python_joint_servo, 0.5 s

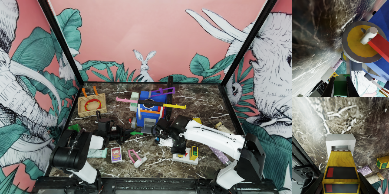R joints 56 91 72 -79 10 -23, 163 -119 126, 6 -21 -98, 98 -19 10, 51. L joints -10 91 21 28 51 -89, 281 139 53, 37 -83 -43, 66 -9 74, 18. Camera -122 55 888, 63 0 -77, 0 -100 1
right.servo_j([0.981, 1.586, 1.262, -1.378, 0.175, -0.400])
right.gripper.move(0.051)
left.servo_j([-0.177, 1.591, 0.367, 0.487, 0.893, -1.547])
left.gripper.move(0.018)

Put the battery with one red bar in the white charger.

right.servo_j([0.982, 1.572, 1.265, -1.364, 0.178, -0.399])
right.gripper.move(0.040)
left.gripper.move(0.005)
